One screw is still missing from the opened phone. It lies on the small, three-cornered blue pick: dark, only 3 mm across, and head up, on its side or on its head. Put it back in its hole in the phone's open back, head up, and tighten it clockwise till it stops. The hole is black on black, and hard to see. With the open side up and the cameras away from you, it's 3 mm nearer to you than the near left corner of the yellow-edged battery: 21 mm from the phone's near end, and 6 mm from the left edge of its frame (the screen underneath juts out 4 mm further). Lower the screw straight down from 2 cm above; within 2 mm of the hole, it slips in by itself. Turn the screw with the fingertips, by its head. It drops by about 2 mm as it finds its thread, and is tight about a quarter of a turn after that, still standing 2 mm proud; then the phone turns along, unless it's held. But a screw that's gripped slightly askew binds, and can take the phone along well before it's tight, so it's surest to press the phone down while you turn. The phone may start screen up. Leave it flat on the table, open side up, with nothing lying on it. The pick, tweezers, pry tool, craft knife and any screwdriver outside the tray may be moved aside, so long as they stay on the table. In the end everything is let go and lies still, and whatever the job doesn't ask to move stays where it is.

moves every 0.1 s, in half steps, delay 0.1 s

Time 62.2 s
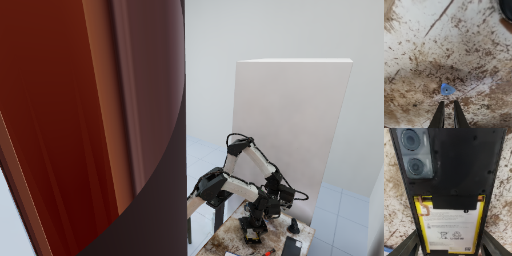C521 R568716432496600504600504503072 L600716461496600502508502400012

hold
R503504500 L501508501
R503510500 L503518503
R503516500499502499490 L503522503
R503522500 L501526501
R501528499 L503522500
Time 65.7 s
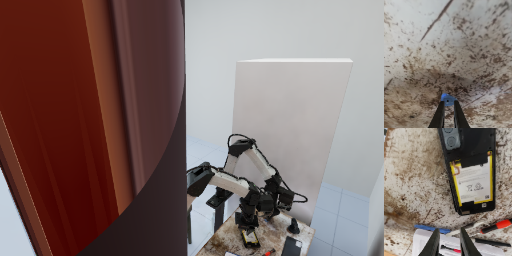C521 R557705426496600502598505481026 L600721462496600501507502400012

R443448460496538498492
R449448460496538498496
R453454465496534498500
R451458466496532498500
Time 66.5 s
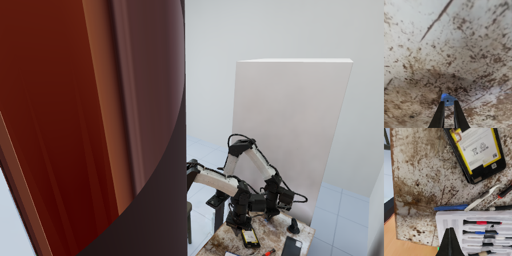C521 R547698418499600501588501453000 L600721462496600501507502400012

R467468478497518500500
R464468478497518500500
R466466477497518500500
R470470481497516500500
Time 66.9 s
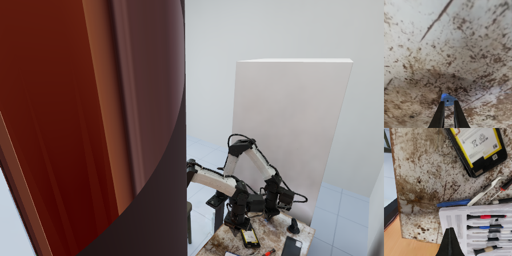C521 R545697416499600501585501447000 L600721462496600501507502400012

R474472486497512500500
R477476489497508500500
R479476489497506500500
R479474489497506500500
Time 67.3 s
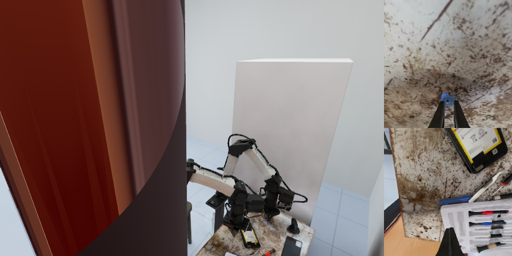C521 R544696416499600501583501445000 L600721462496600501507502400012

R482474489497506500500
R484478491497506500500
R489486494
R495496497
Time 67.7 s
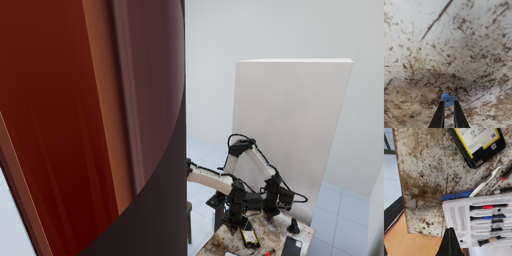C521 R542693414499600500582500443000 L600721462496600501507502400012

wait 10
L501502501
L501504501
L501506501
L501506501
L501506501
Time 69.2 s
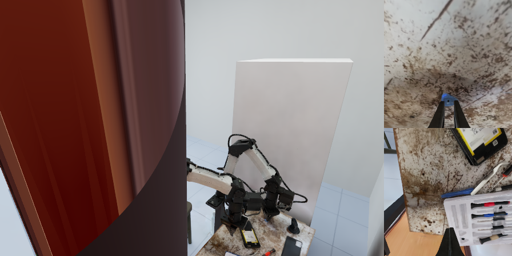C521 R541693414498600499582501442000 L600721462496600502507502400012

L501504501
L501506501
L501506501
L501506501
L501506501
L501506501
L504506499
L506504498
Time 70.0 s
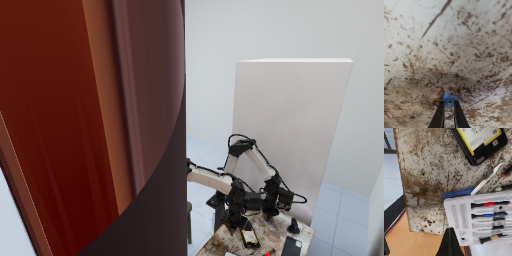C521 R541693414498600499582501442000 L599722462495600502507503400012

L506502498
hold
L501502499
hold
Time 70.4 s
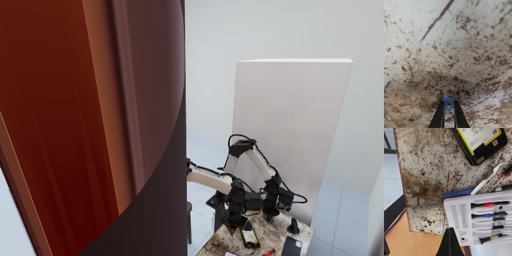C521 R541693414498600499582501442000 L600722462496600502507502400012

hold
hold
hold
L500502500500500500488
L500502500500500500488
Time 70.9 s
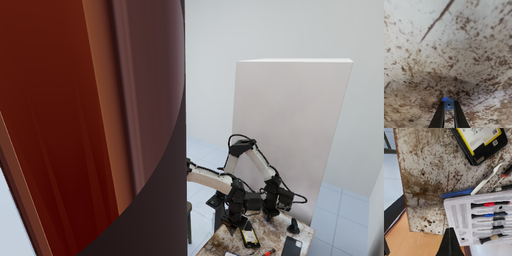C521 R541693414498600499582501442000 L600722462496600501507502400007

hold
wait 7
R507508523499510490500
R514518549500520482500
R522534588499536466500 L495472497
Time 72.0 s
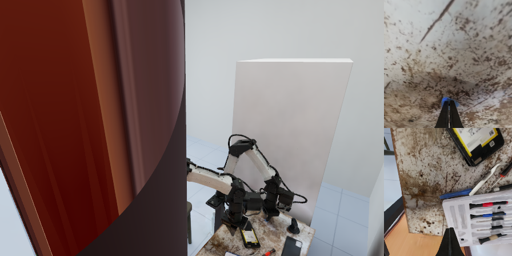C521 R542694415500600499580499440000 L600722462496600501507502400002

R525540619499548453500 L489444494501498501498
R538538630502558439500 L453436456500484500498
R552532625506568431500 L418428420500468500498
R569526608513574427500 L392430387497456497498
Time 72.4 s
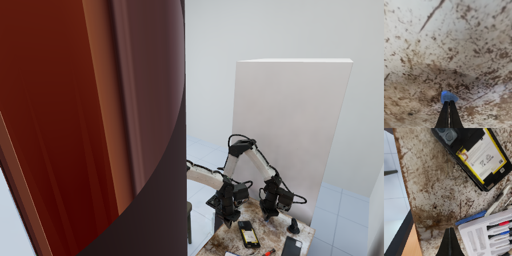C521 R542702434516599495570485430000 L596721460494600503509504400002

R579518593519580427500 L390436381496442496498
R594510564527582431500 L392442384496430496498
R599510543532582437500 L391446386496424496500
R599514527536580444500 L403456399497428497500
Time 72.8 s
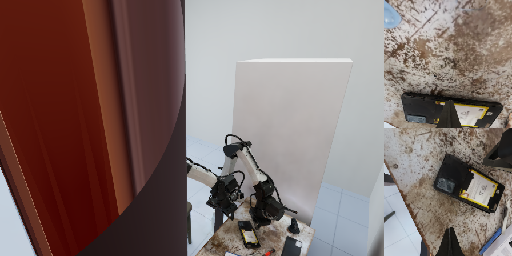C521 R551706449543590492538474411000 L577716440496600502525503403000

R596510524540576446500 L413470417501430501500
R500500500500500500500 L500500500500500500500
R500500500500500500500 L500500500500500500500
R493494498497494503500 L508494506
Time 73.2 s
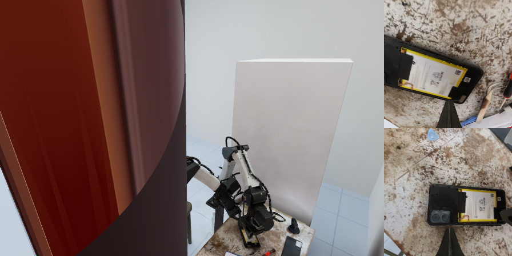C521 R559709450552585488511480403000 L566716430496600501542503409000

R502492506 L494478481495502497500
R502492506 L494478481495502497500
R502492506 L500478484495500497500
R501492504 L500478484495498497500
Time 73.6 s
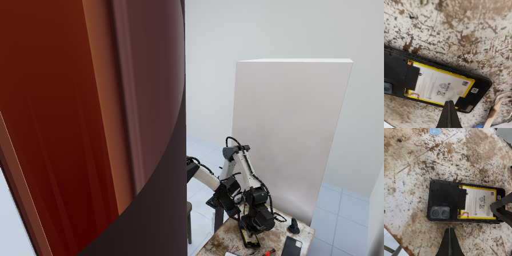C521 R559709449551585488513479403000 L566717431495600502540504409000

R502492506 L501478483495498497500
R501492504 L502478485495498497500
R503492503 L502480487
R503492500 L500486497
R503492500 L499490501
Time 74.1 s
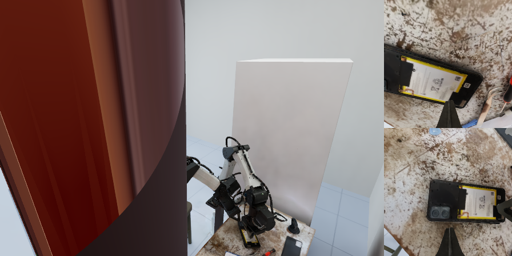C521 R559709449551585488513479403000 L567716429496600500541502409000

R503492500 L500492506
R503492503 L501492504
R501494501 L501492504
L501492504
